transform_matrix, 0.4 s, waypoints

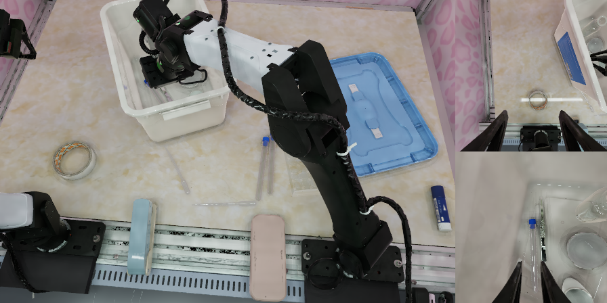R 366 138 86, 25 44 -86, 57 -79 -24, 26. L 266 348 267, 34 -1 -94, 0 -100 1, 70. Camera -100 -60 700, 43 3 -90, 8 -100 0
right matrix: 0.785 0.568 0.248 0.366 0.432 -0.789 0.437 0.138 0.444 -0.236 -0.864 0.086; gripper: 0.026
left matrix: 0.942 0.000 0.336 0.266 0.001 -1.000 -0.005 0.348 0.336 0.006 -0.942 0.267; gripper: 0.070

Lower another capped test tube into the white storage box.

right matrix: 0.873 0.343 0.347 0.299 0.253 -0.926 0.279 0.041 0.417 -0.156 -0.895 0.213; gripper: 0.025
left matrix: 0.942 0.000 0.335 0.266 0.002 -1.000 -0.006 0.348 0.335 0.006 -0.942 0.267
